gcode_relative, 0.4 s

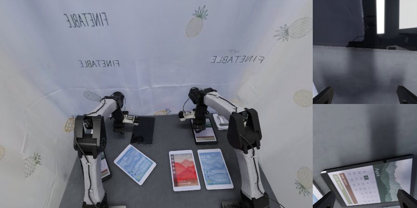R 417 -178 65, -3 -1 -100, 98 -20 -3, 91. L 446 265 41, 6 -8 -99, -99 8 -7, 92. Camera -76 54 812, 67 0 -74, -3 -100 -3

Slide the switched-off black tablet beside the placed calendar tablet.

T1 G91 G1 X-32.3 Y-71.4 Z80.6 A3.7 B-3.5 C-32.6 S92.0
T2 G91 G1 X0.7 Y-7.7 Z-6.1 A0.7 B0.4 C0.4 S92.0
